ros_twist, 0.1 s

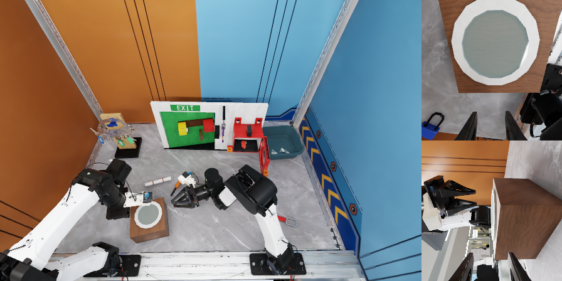R 205 83 100, -35 94 -6, 5 -5 -100, 40. L 156 252 145, 1 -3 -100, -98 -19 0, 33. Camera -123 -69 888, 64 0 -77, -1 -100 -1

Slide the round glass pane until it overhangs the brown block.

right_twist: {linear: {x: -0.007, y: 0.023, z: -0.015}, angular: {x: 0.02, y: 0.06, z: 0.06}}
right_gripper: {position: 0.040}
left_twist: {linear: {x: 0.000, y: 0.000, z: 0.000}, angular: {x: 0.00, y: 0.00, z: 0.00}}
left_gripper: {position: 0.034}
